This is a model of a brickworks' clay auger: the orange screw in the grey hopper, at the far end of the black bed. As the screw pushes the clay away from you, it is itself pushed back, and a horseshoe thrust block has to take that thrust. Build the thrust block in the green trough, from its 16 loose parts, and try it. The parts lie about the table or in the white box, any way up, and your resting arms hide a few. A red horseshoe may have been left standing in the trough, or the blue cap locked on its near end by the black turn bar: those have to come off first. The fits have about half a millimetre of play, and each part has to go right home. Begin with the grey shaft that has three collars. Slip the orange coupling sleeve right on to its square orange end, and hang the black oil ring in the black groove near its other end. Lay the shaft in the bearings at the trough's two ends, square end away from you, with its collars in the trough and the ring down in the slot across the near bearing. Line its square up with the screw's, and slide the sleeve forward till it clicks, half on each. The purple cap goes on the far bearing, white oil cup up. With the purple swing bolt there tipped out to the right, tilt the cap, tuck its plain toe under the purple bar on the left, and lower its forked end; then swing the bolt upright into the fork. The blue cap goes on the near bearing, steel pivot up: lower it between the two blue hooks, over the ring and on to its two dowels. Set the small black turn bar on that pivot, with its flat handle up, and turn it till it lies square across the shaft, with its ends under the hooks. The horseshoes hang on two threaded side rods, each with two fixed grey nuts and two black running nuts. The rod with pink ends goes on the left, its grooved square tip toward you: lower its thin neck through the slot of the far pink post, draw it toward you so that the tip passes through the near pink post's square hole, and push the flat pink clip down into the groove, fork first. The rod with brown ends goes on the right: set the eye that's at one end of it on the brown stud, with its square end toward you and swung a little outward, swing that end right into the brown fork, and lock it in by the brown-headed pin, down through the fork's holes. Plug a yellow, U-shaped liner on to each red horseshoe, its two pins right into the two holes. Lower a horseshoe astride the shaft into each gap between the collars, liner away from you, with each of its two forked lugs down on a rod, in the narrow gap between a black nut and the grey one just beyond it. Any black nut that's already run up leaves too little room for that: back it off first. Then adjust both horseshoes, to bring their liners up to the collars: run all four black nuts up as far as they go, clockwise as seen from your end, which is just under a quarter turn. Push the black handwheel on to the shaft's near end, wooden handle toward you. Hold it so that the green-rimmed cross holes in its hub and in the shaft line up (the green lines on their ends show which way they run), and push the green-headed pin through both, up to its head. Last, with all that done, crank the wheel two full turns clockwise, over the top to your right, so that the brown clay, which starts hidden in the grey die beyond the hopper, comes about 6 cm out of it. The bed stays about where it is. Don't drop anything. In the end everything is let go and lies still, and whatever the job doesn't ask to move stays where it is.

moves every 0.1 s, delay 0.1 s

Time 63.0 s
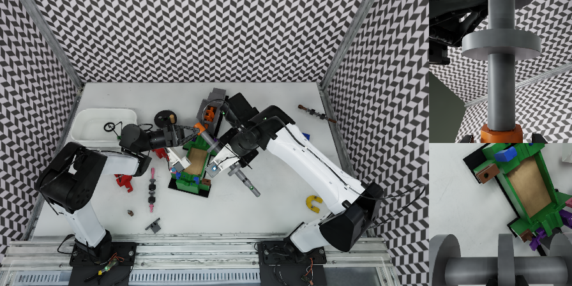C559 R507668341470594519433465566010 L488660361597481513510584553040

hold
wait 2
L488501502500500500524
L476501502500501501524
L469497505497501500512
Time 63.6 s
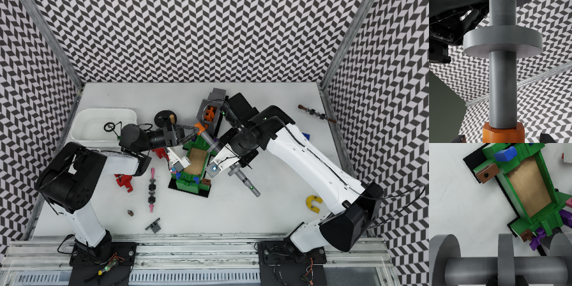C559 R507668341470594519433465566010 L484659363597480514509584554064

L468495504495501500500
L475493509487499499500
L479491515481497498500
L481489522477495496500
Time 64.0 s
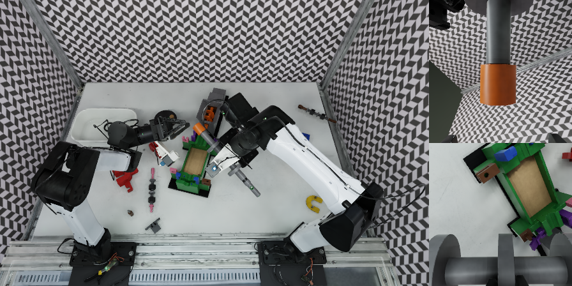C559 R507668341470594519433466566010 L475659368596481521509589544064

L480487529475492495500
L480489533473490494500
L479491533472489494500
L479493532472489493500
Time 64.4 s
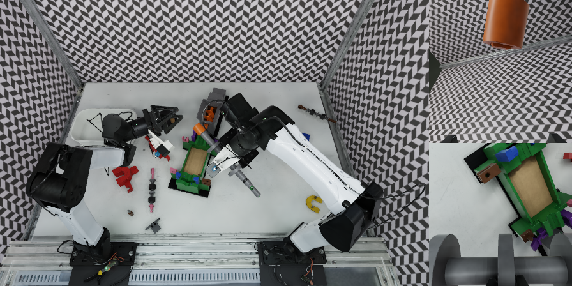C559 R507668341470594518433466566010 L470656377593482533510596525064

L479495530472489493500
L479497529473489492500
L478497528473489492500
L478497527474488491500
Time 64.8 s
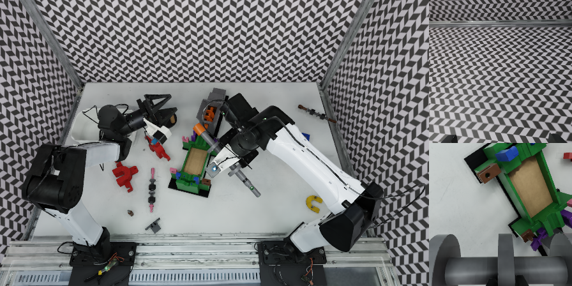C559 R507668341470594518433466566010 L463657388586487549516599498064

L477497526475488491500
L477497524475488491500
L476498523476488490500
L476498522476487490500
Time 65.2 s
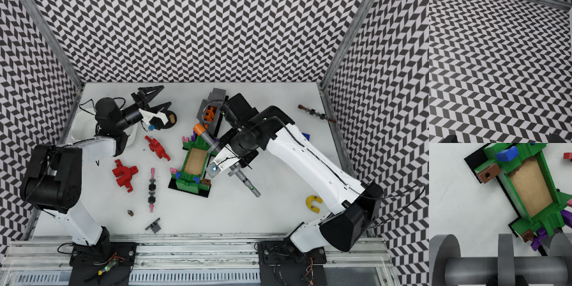C559 R507668341470594518433466566010 L457658396579493561524595480064

L475499520477487489500
L475499519477487489500
L474499518478486489500
L474499516479486489500
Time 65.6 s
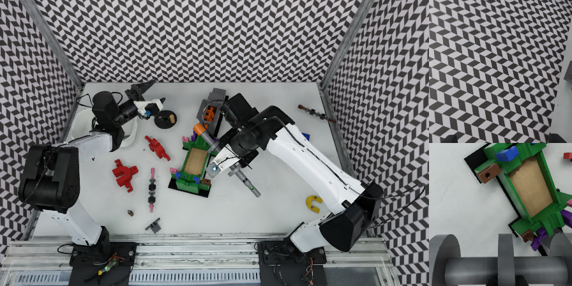C559 R507668341470594518433466566010 L450661404569501572537585463064

L474499515479485488500
L473500513480485488500
L472500513480485488500
L471503511481484488500
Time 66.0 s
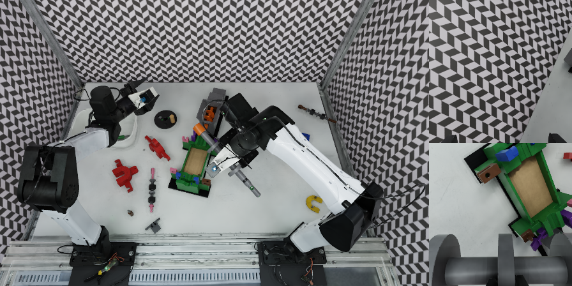C559 R507668341470594518433466566010 L441664410555513582554569453064

L471504510481484487500
L470508509481483487500
L470510508481483487500
L469513507481482488500
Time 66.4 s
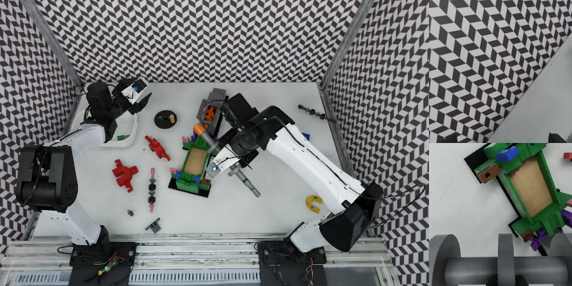C559 R507668341470594518433466566010 L433667413544522587568555452064

L469517506481482488500
L469519505482482488500
L468520503482481487500
L467521502483480487500
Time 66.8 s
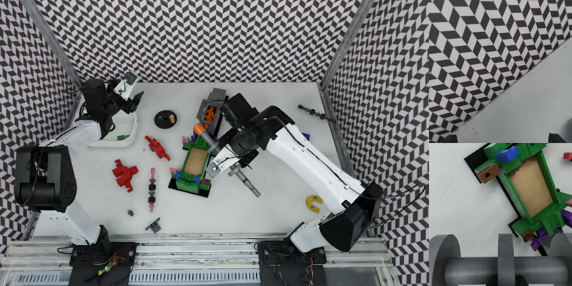C559 R507668341470594518433466566010 L423672415528534590584537460064

L467523500483480488500
L467523499484480488500
L467523497484479488500
L466524495485479488500
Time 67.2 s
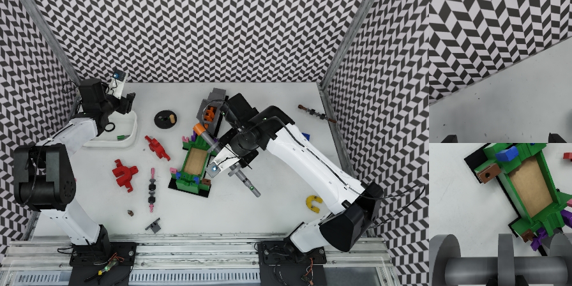C559 R507668341470594518433466566010 L413678415513545588594522474064

L466524494485478489500
L466526492486478489500
L466526490486478489500
L465528488487477490500
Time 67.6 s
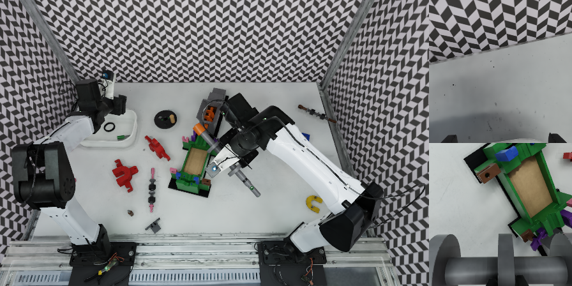C559 R507668341470594518433466566010 L404684413501555583599511491064

L465527487488477490500
L476520490491483493500
L479519490493485494500
L482517490494487495500
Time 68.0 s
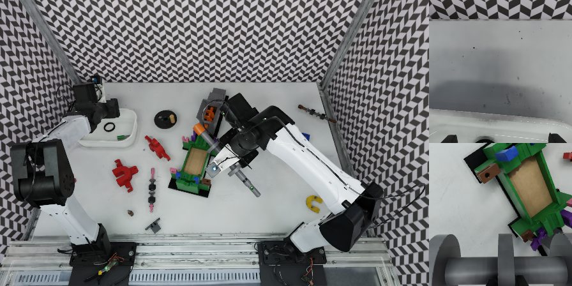C559 R507668341470594518433466566010 L394691410488564576599503512064

L482517490494487495500
L483518490494489496500
L488518492495491497500
L492517493496494498500
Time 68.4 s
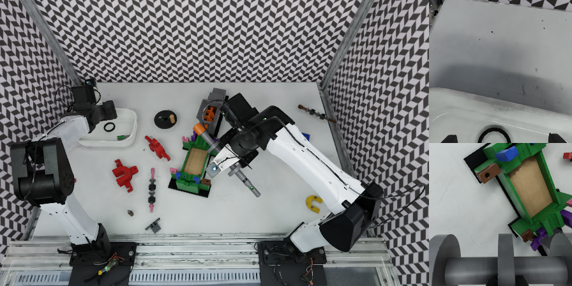C559 R507668341470594518433466566010 L390694408483567572597501523064

L494516494497495498500
L495517494497496499500
L495518493497497499500
L495519493497497499500
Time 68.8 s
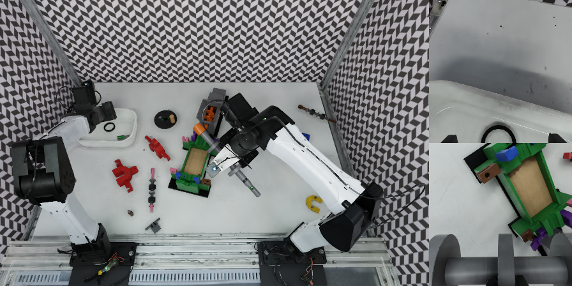C559 R507668341470594518433466566010 L389696407480569570596500527064

L496518493497497499500
L497514495498498499500
L498511496
L498509496
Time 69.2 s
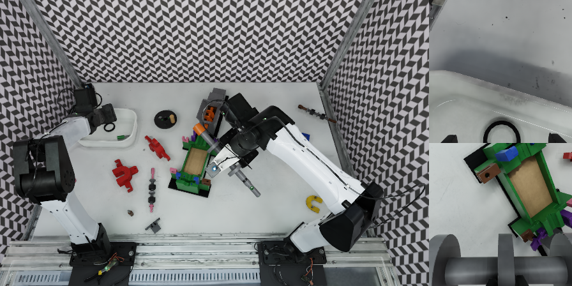C559 R507668341470594518433466566010 L388698406479570569596500529064

L498509496
L498509496
L499508497
L500504499
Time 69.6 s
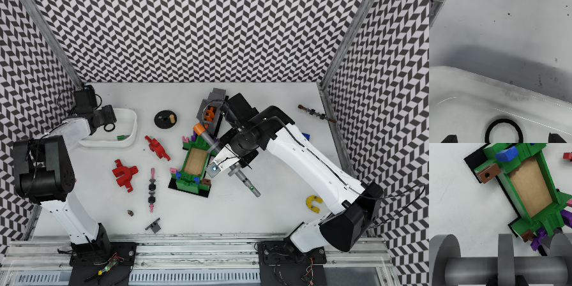C559 R507668341470594518433466566010 L388700405479570568595500530064

L501502500
hold
hold
L501510501496501499500
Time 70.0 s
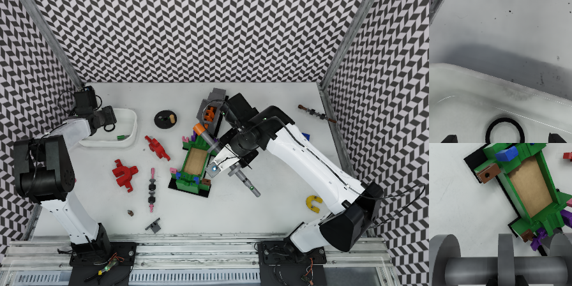C559 R507668341470594518433466566010 L388701405479570568595500530064

L502520502492501498500
L502529502489501497500
L502527502489501496500
L502518501492501496500
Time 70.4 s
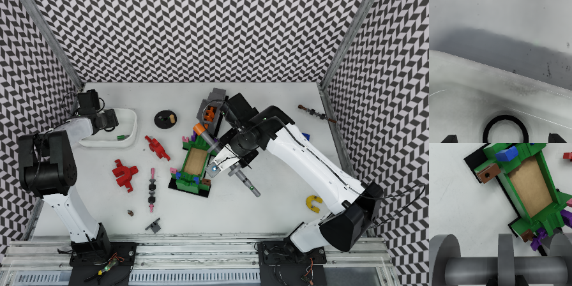C559 R507668341470594518433466566010 L388710405480577561596501530064

L502512501494500497500
L502509502496500497500
L502508503496500498500
L502506502497501498500
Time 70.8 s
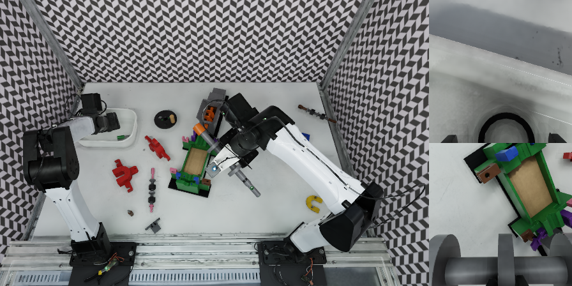C559 R507668341470594518433466566010 L388715405482580557596501529064

L502504502
L502503501
L501505501
L501507501499500499500
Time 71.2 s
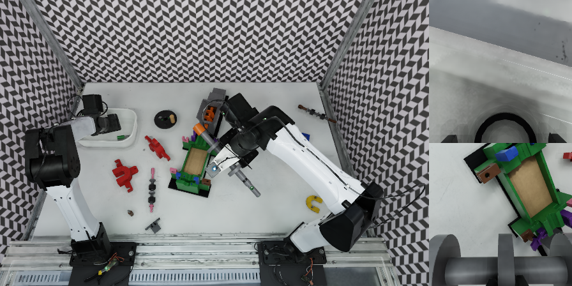C559 R507668341470594518433466566010 L388717405482581556596501529064

L501506501
L501504500
hold
hold
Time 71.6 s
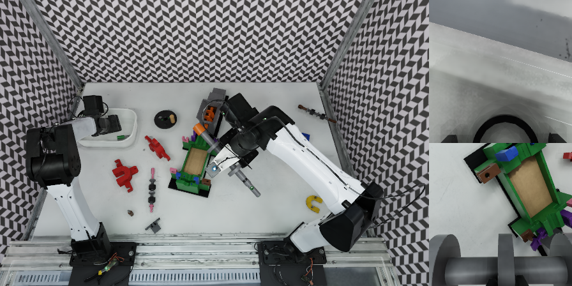C559 R507668341470594518433466566010 L388718405482582555596501529064

hold
L501500500500500499460
L501500500500500499460
L501500500500500499460
L501500500500500500460
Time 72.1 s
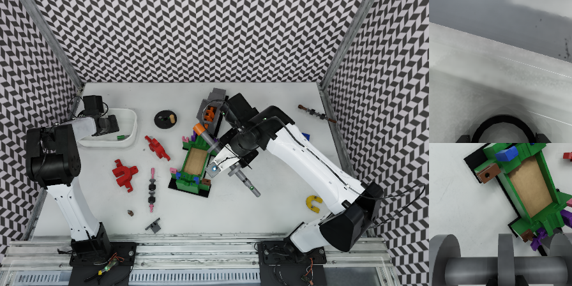C559 R507668341470594519433466566010 L388718405483582555596500529045

L500500500500500500460
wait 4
R493496504500507503491 L500485500
R486492508500513507491 L500470501502500500490
R484490509500514507491 L500465501
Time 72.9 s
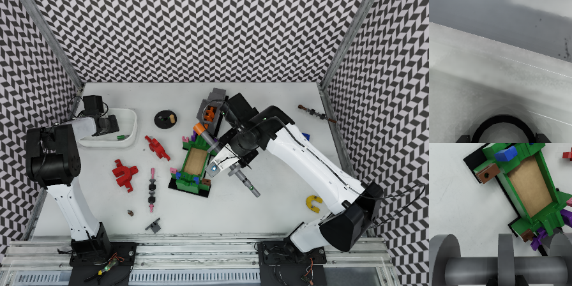C559 R506667341469593520437465569010 L388718404483583554596501529045

R482490511500516508491 L503452497502498497490
R481489512499518509491 L505440495501495494490
R482492512499517508491 L506438494501495493490
R481494513498518508491 L508438488499492490490
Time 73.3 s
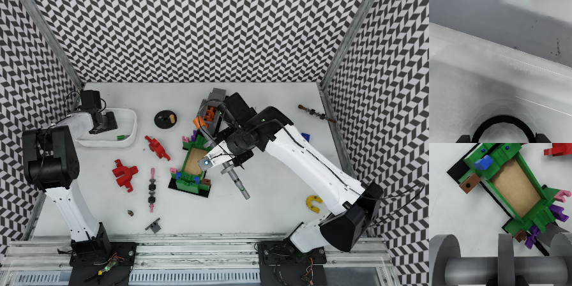C559 R502665342466591523451461578010 L389707404485584552594496533045

R480494514498519509491 L510444479496490487490
R481494513499518508491 L509455477494490487490
R479493514499520509491 L510455473493488485490
R476493515499522510491 L511453469491486483490
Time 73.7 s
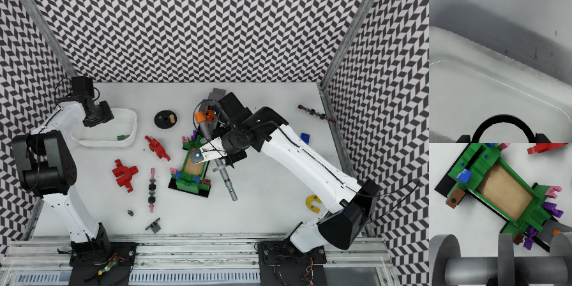C559 R498665344465590527466461586010 L391696400492588546589486543045

R474493518499524512491 L511452466490485482490
R473493519498525512491 L512451464490484481490
R473493519498526513491 L513456460489483480490
R472493519499527513491 L513461458488483479490
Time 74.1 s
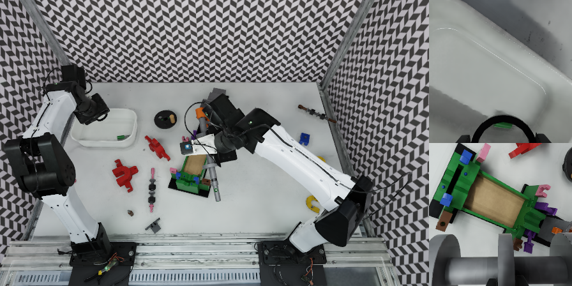C559 R493665346463588531486462591010 L393686395500593538579477557045

R472494519499527513491 L514465458488483479490
R472494519499527514491 L514467459488483479490
R472494521500528514491 L515470460489484479490
R473494521500528514491 L515471460489484479490
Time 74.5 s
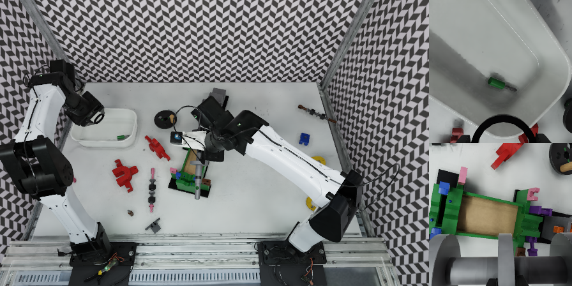C559 R487665348463586536511466593010 L395680386513595528562470573045

R472494521500527514491 L515474460489484479490
R472495521500528515491 L515476460489484479490
R472496521501528515491 L516477461489484479490
R472496521501528515491 L517480460489483479490
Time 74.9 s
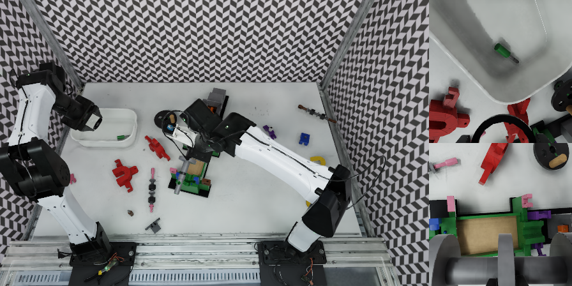C559 R481667351465584541535471589010 L397678378527594521542469585045

R472497521501528514491 L518483460489483478490
R472497522501528515491 L519486460488484478490
R473498521501528515491 L520487463488484478490
R473499521501528515491 L521488465489484478490
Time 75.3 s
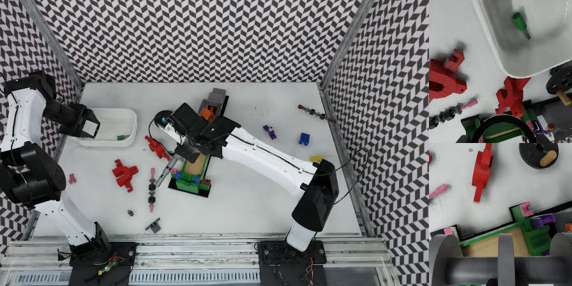C559 R473670354468582547560479577010 L400677368544588517518473595045

R473500521501528514491 L522490466489484478490
R473501521502528514491 L522491468491484478490
R476504519501529513491 L523492471491484478490
R479507518501529512491 L525494472491484478490
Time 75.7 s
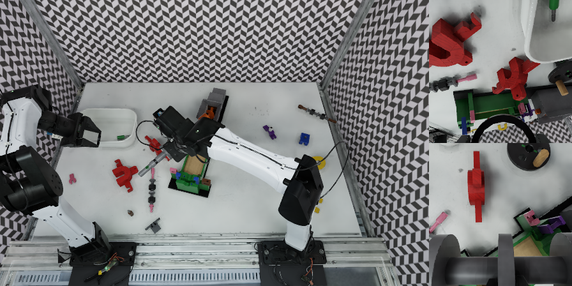C559 R468672356472581551576486563010 L403679361556581516500481598045

R480506518501528511491 L525495476492484480490
R483506516502525510491 L525496479493486482490
R486505514502522508491 L522494483495487484490
R492502511502516506491 L517491489498491488490
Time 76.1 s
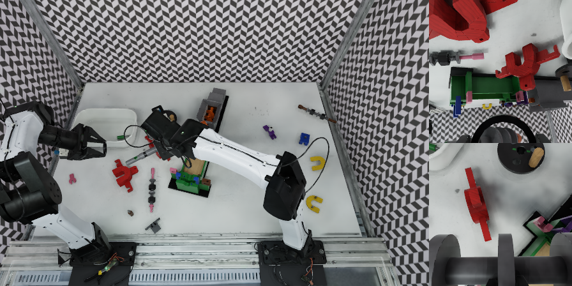C559 R462676359477580555590496544010 L409682355567572518482493598045

R492501511503514504491 L515492493498494491490
R494502511503512503491 L514492495498496493490
R492503511503511503491 L515494494498497494490
R493505510503510502491 L516495492497497494490
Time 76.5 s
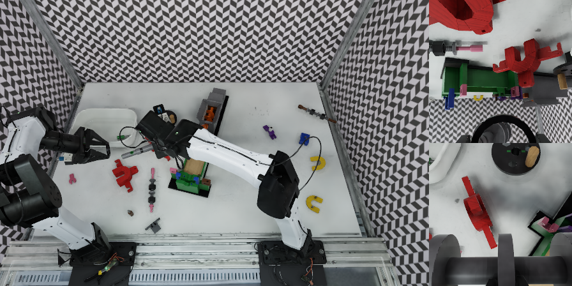C559 R460677360478580556593500537010 L410683355569569520477495597045

R493505509503510502491 L517495492497498494490
R493504509503510502491 L517494492497498494490
R493503509504509501491 L516493492498498495490
R495502509504507500491 L513492492498499496490
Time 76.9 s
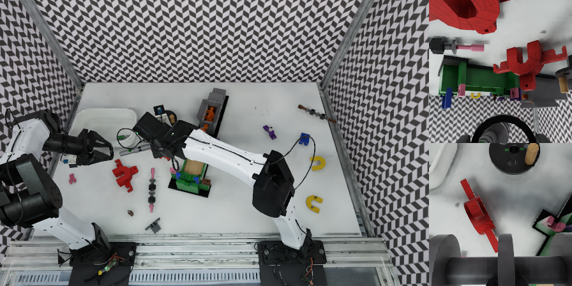C559 R459679361480580556595502531010 L413686355570568520474499597045

R497501508504506500491 L511490492499499496490
R498500507504505499491 L510489492500500496490
R499499507504504499491 L510489492500500496490
R498499507504504499491 L510489491499500497490
